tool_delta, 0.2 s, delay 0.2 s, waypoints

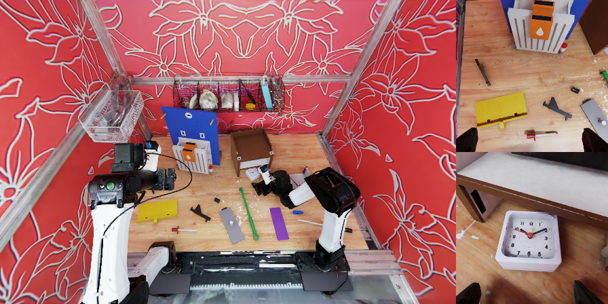R 160 840 535, -49 52 70, 82 0 58, 84. L -240 533 358, 5 78 63, 100 0 -7, 93. Camera 862, -1 75 66, 100 1 0

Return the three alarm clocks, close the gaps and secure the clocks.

R516500528497504502501 L500500500500499500500
